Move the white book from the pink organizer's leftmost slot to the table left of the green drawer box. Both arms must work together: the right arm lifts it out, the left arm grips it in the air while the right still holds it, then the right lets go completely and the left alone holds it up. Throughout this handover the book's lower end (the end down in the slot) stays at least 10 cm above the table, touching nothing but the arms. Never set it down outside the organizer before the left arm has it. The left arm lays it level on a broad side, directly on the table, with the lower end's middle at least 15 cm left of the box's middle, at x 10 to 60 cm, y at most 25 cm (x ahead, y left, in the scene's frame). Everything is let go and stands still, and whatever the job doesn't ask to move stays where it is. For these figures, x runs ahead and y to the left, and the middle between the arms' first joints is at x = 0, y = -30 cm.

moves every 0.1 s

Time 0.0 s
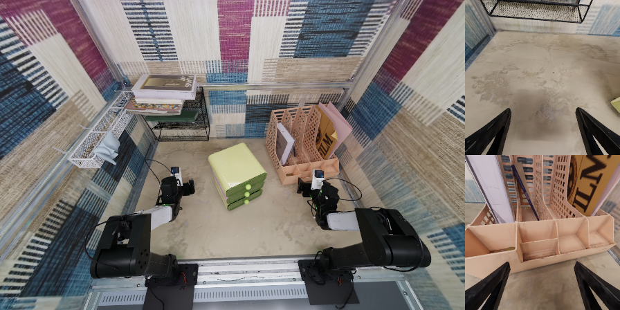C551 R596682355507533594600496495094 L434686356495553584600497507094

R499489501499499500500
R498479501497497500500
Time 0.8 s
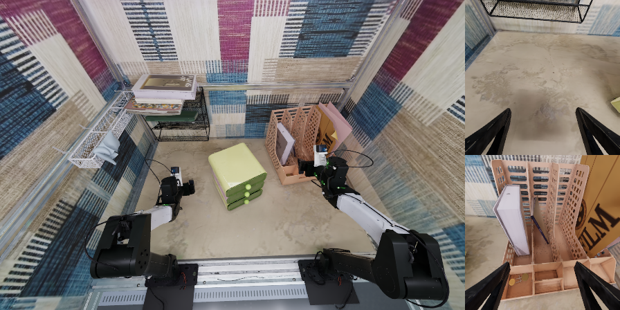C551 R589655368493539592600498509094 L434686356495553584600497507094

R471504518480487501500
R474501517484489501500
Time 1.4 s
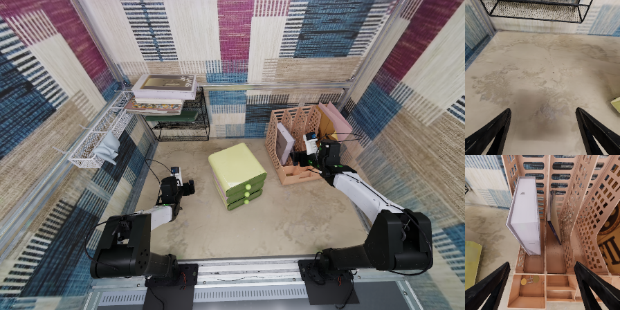C551 R582654376482554583598502520094 L434686356495553584600497507094

R486496509495494501500
R487496507496495501500
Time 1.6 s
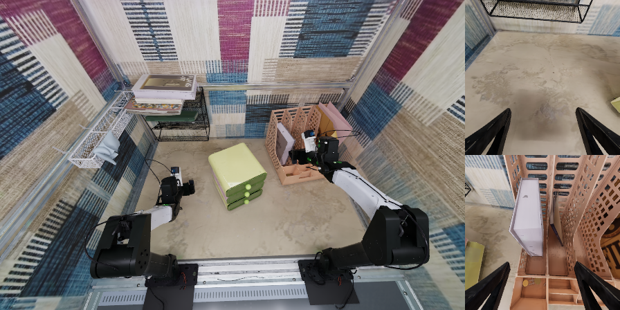C551 R580653378480555581597503522094 L434686356495553584600497507094

R490497505496495500500
R490497505497496500500
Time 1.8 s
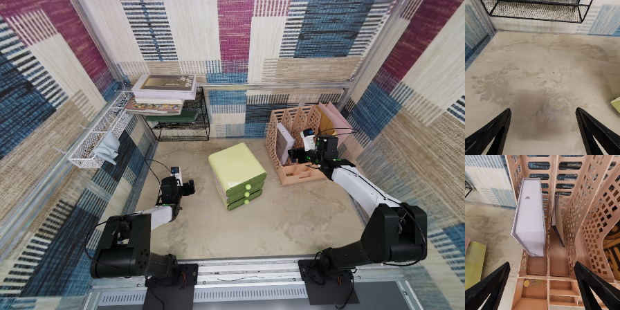C551 R579653379479557580597503523094 L434686356495553584600497507094

R490496506497496500500
R489496507498495501500
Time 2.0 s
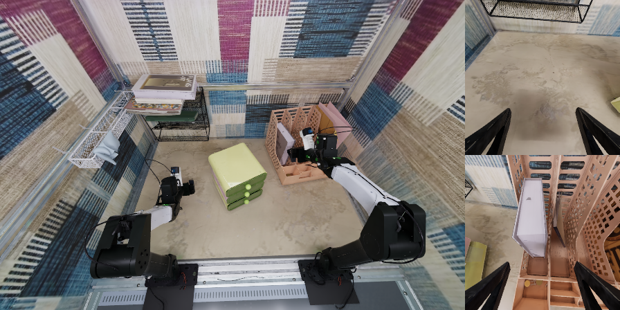C551 R578653380478558579597504524094 L434686356495553584600497507094

R490496507498496501500
R492497504498496501500
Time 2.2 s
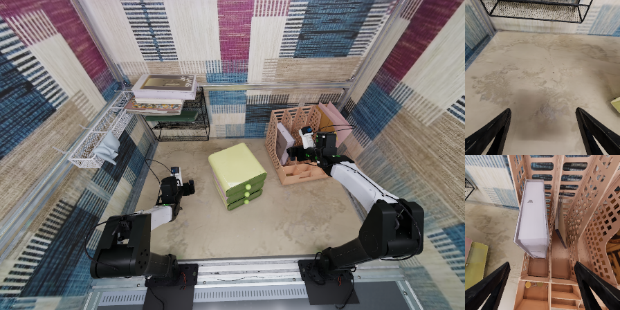C551 R578652381477558578597504525094 L434686356495553584600497507094

R493498502499497500500
R494498501
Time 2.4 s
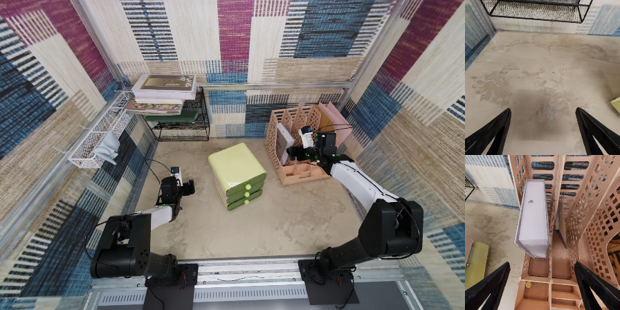C551 R578652381477559578597504526094 L434686356495553584600497507094

R495498501
R495498501
R495498501
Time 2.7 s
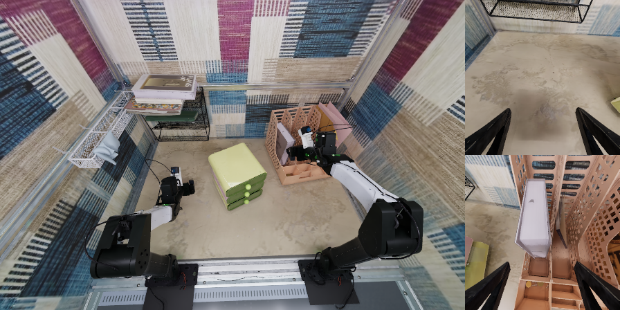C551 R577652381476559577596504526094 L434686356495553584600497507094

R495498501
R497498501
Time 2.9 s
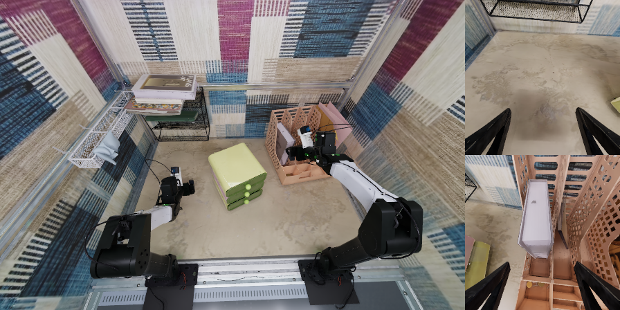C551 R576652381476559577596504527094 L434686356495553584600497507094

R499499501
hold
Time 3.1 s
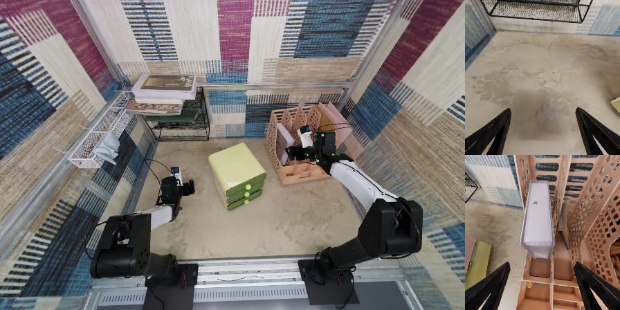C551 R576652381475559577596504528094 L434686356495553584600497507094

hold
hold
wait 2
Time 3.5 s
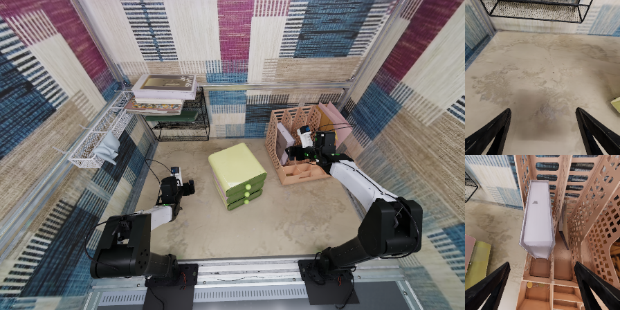C551 R576652381475559577596504528094 L434686356495553584600497507094

R496502508501500500484
R491504517503500500484
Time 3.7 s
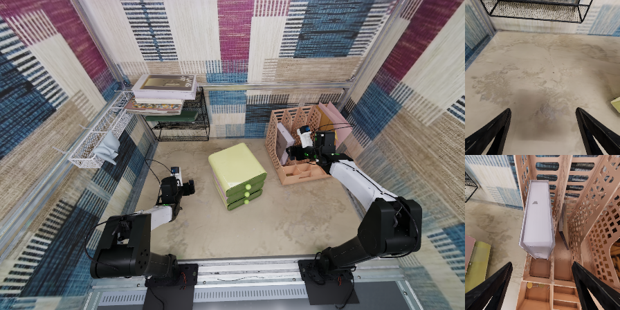C551 R576652382475559577596504528083 L434686356495553584600497507094

R487507526504500500491
R486507532505500499500
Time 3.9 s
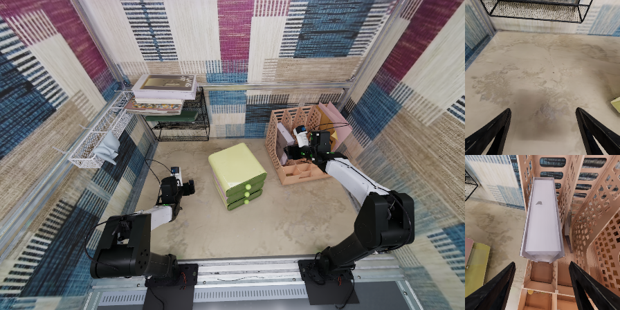C551 R573655385473559576595504530079 L434686356495553584600497507094

R490503532505502499500
R494498529505502500500
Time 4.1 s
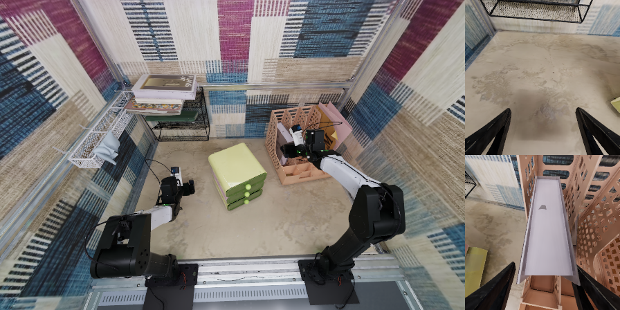C551 R570657390473559576595504531079 L434686356495553584600497507094

R498495521505503500494
R500495516504503500494
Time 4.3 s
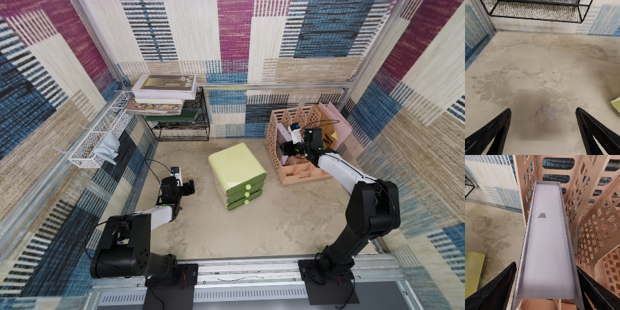C551 R570657393473558577595503531075 L434686356495553584600497507094

R500496510503503500462
R500496507503503501465
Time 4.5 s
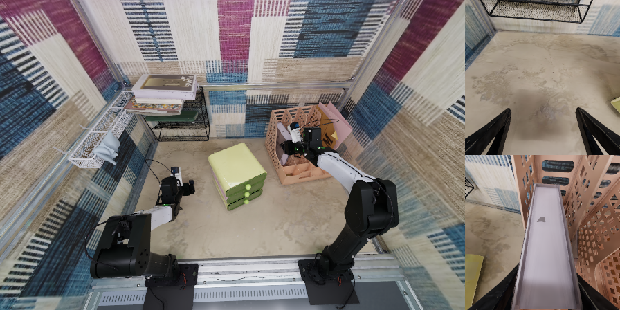C551 R570657394474558577595502531051 L434686356495553584600497507094

R501496504503503501481
R501497504502502501493
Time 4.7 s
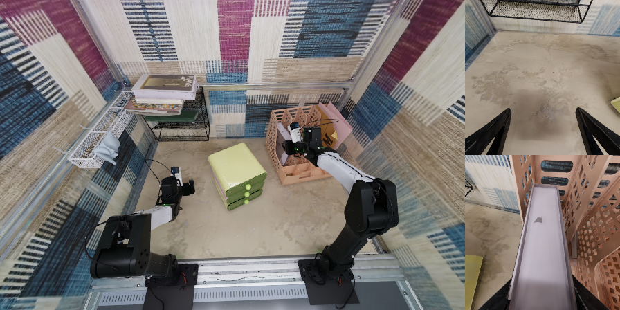C551 R570657394474558577595502530045 L434686356495553584600497507094

R501497504502502501493
R501497504502502501493
R501485501503503500490 L501496500501500498500
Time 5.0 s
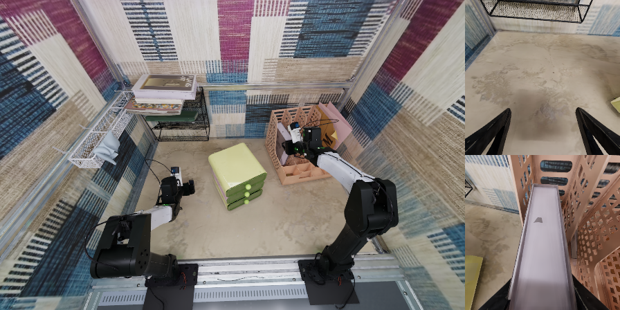C551 R570657394474558578595503530045 L434686356495553584600497507094

R501474498503504500490 L503492500501499496500
R501460494503505500504 L504488500502499494500
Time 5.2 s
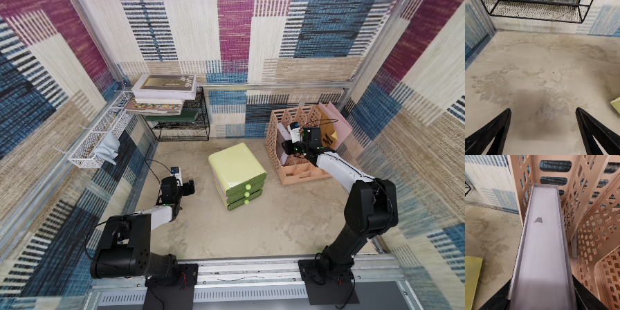C551 R570657394476558577596503528045 L434686356495553584600496508094

R502446490503505500500 L505483500502498492500
R503435487504505499490 L506480501503498491500
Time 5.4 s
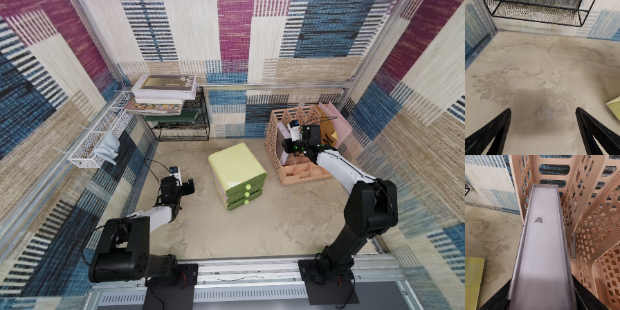C551 R569653394478560577596502526045 L434684356496553585599493509094

R504440487505504500490 L506484501502499492500
R505440483505504500504 L508481502503499491500
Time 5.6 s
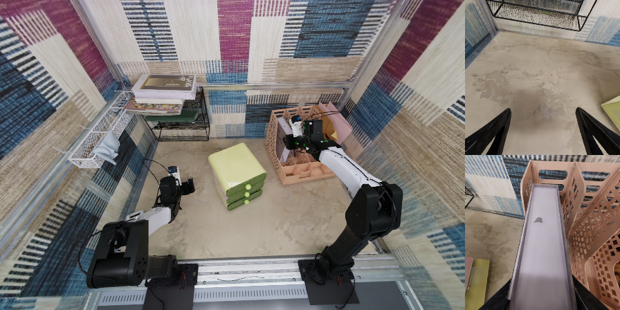C551 R569646393479558578597502525045 L434682355496552585599490510094

R506443479504504500500 L510477502503498489500
R506442475503505499490 L511471503504498487500
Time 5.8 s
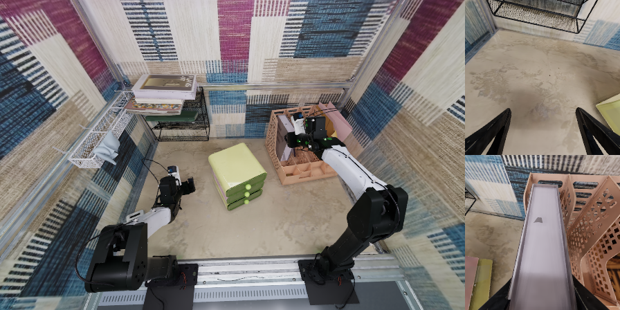C551 R570641391481559578597501523045 L436680355498552586598486511094

R505448479504504500490 L509474504504498490500
R506446475504503500504 L509475503504498489500
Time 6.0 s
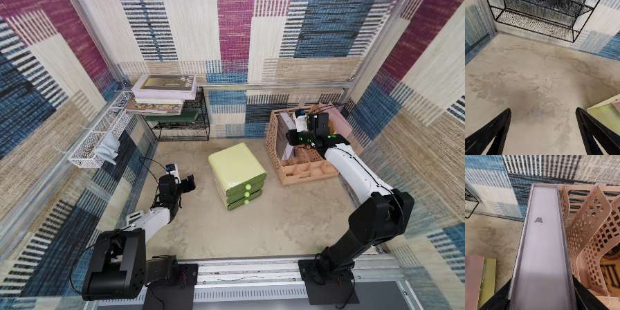C551 R570635389482559579598501522045 L437677356499549587597481512094

R508447471504503500500 L511477501503498488500
R509445466503503500490 L512473500503498487500
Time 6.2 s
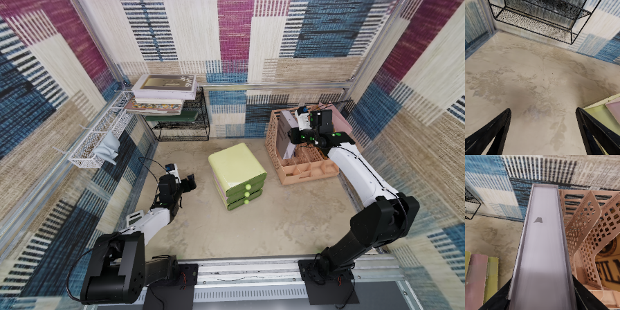C551 R570630386483559579598501521045 L438675355500549587596476513094

R507452471504502500490 L509475502504499489500
R504450470504502502504 L509475502504499489500
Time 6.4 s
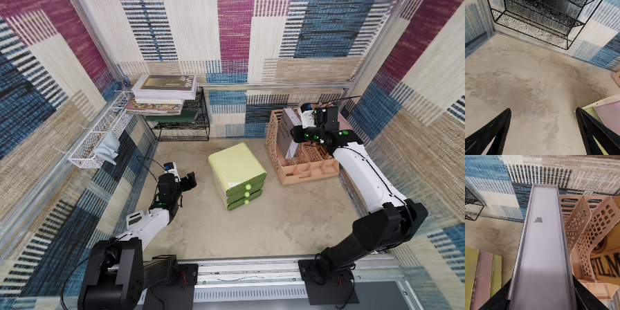C551 R571625383484559579598501520045 L439671355502547588595471513094

R503451468504502504500 L510476500503498488500
R501449464503502506490 L513472499503498487500
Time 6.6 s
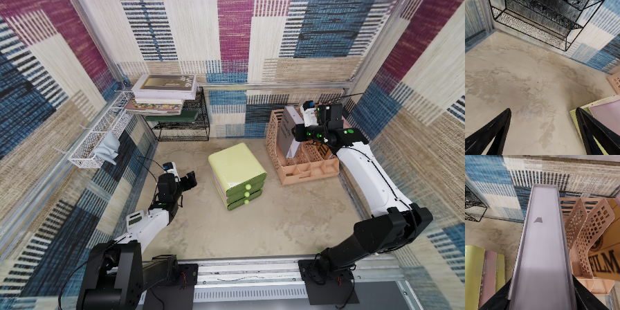C551 R571620380483559579598502519045 L440670355503546588593466514094

R502456469503501505490 L511474501504499490500
R497451472503501509504 L510473500504498489500
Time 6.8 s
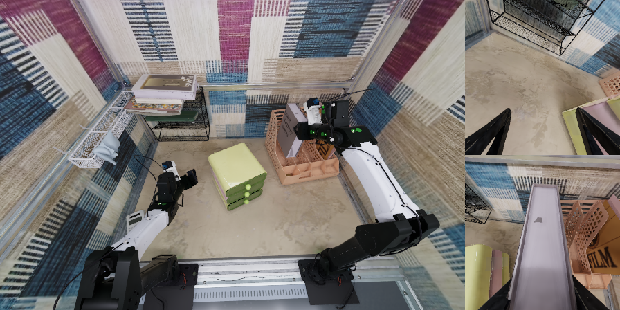C551 R571615377483558580598504518045 L442666355505544590591461514094

R492450474502502513500 L510475499503498488500
R487448474502502516490 L513471498503497487500
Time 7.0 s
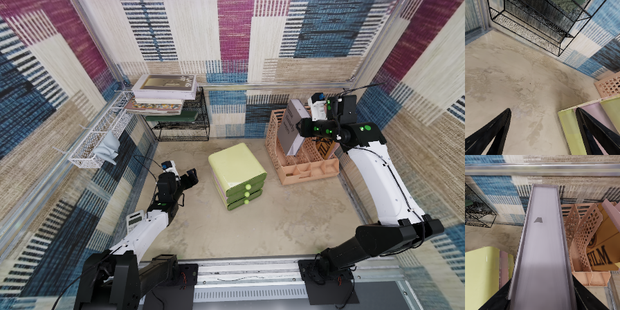C551 R570607374481555581598509517045 L444664354506543590589457515094

R480448477500502521490 L516463497505497485500
R475454481497502524504 L518459496506496482500
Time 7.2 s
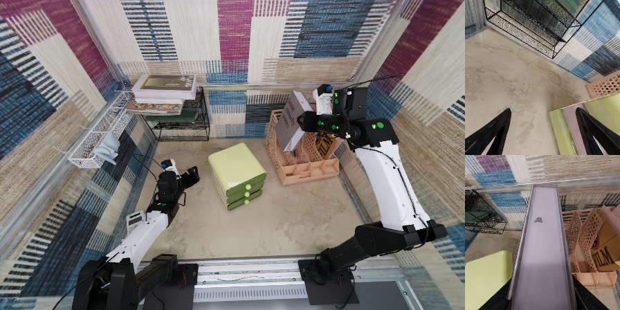C551 R567597371477551583597518516045 L447659354510540591586450513094

R471467485495502527500 L519458493506495481500
R468479485494502528490 L518458492505493480500
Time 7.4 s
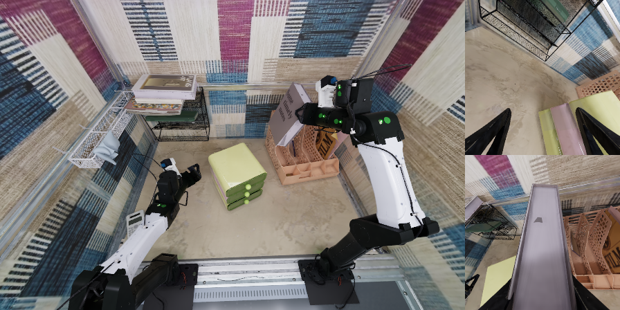C551 R562591370471548583594531515045 L451654353513536592581442512094

R466493484493502528490 L519458491505493480500
R465494485495503529504 L518458490505492480500
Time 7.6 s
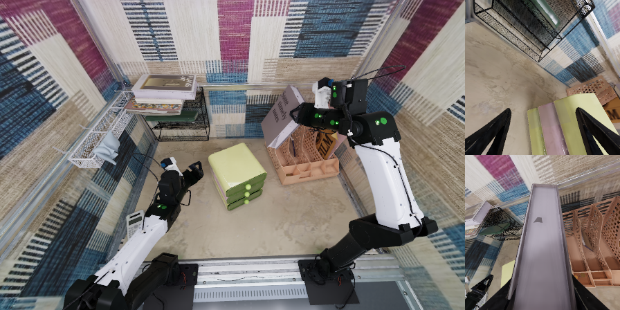C551 R556593369466549580590543512045 L455648351515533593575434511094

R464496485498504530500 L518459489504491480500
R465489483501505532490 L518460489504491479500
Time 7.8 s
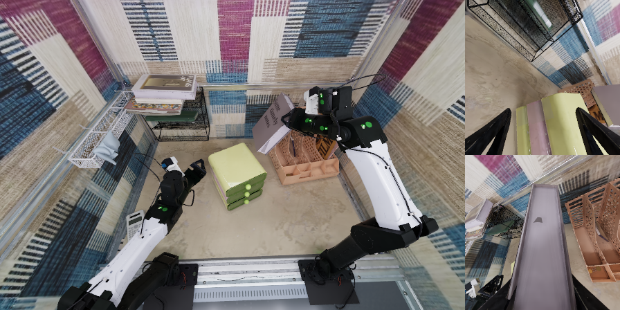C551 R548599367461551577584553507045 L460643349516529594568427511094

R467480483506506533490 L517461489504491479500
R468474485509507534504 L515463489504490479500
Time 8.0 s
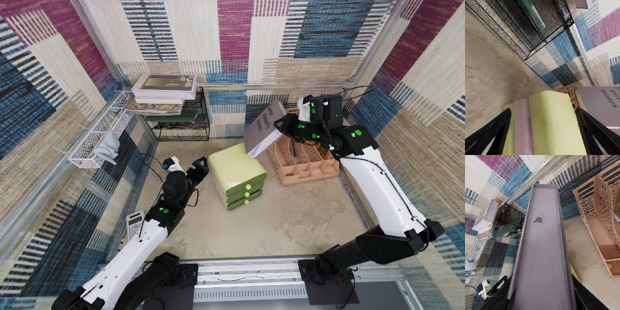C551 R542602364456548576577564504045 L465638347517525595560421510094

R469476488509508534500 L514464490504490480500
R469480490508508534490 L514464491505490480500
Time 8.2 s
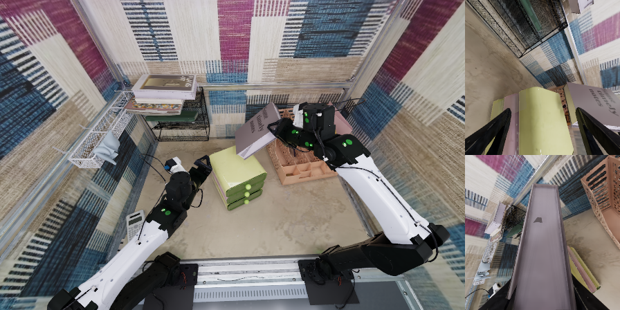C551 R535604361452542577568574502045 L469633346518522596552415510094

R470483491508509534490 L513465492505489479500
R472484491508509534504 L513466493506489479500
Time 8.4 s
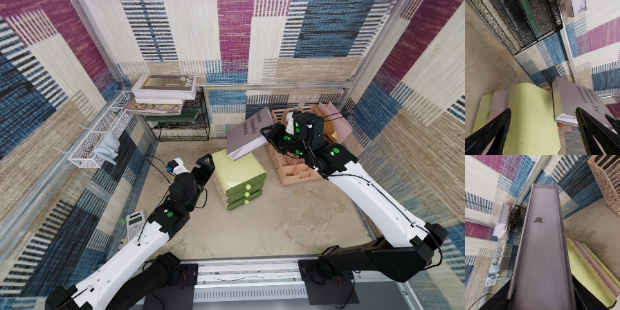C551 R528608360449538578558581499045 L473630344518519597544411510094

R474483490508509533500 L513466494506489478500
R475480491509509534490 L513467496506489478500
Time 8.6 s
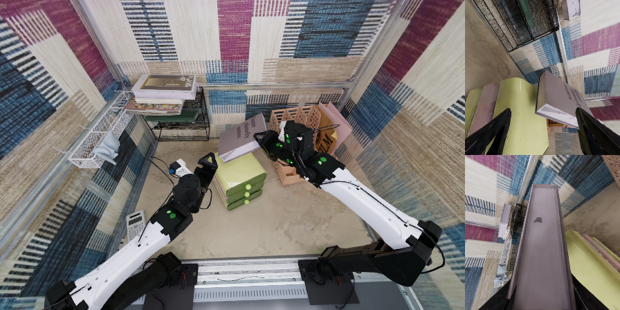C551 R522612358448533578548587496045 L477626342517516597536407509094

R477478491509509534490 L513469497506490478500
R481477492509509532504 L512470497507490479500
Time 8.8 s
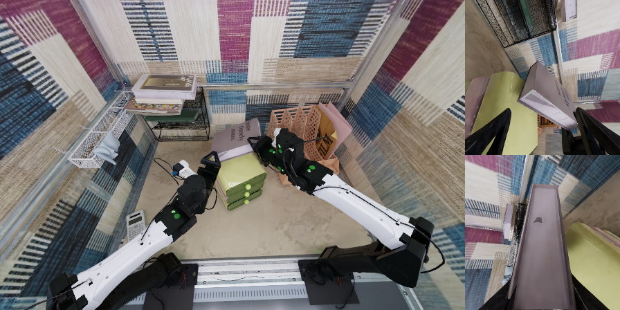C551 R516616356446527580538592494045 L481623341515512598527404508094

R490472495509508527500 L506475499506491483500
R494472497509508525490 L504477500505492485500
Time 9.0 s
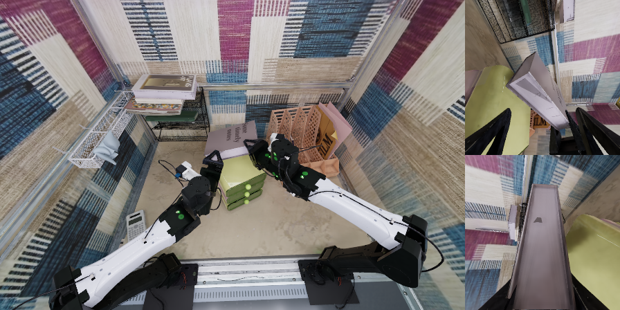C551 R513616355446521581528596494045 L483621341514509599520402507094

R496476498508507522490 L503478500505493487500
R495483497506506519504 L504479499505494488500
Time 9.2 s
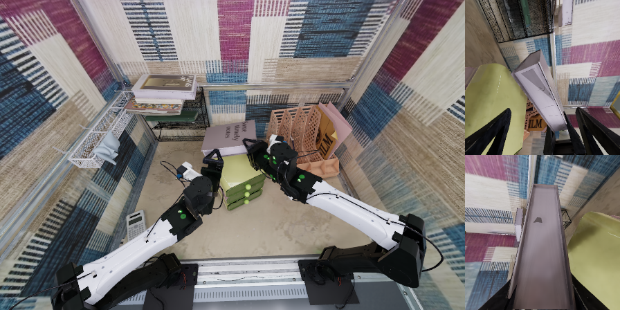C551 R511615354446515583520598495045 L484619341512507599515401505094

R495487498505505516500 L505481499504495489500
R496488499505504513490 L502483500504495491500
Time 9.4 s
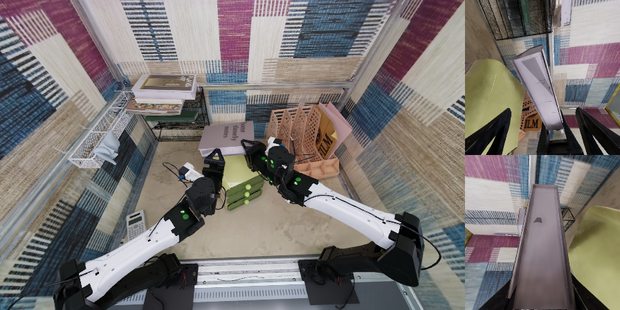C551 R509615354447511584514599496045 L486618340511506599511401504094

R499489500504504511490 L501484500503496492500
R500490500504504510504 L501486500503496493500
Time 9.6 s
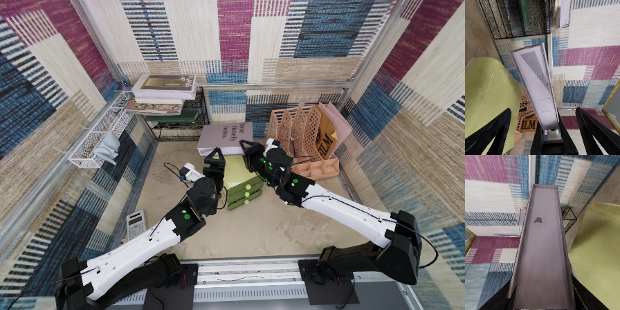C551 R508615354447509584511599496045 L486617340510504599508400503094

R499490499504503509500 L502486500503497493500
R498492498504503509490 L503487500503497493500
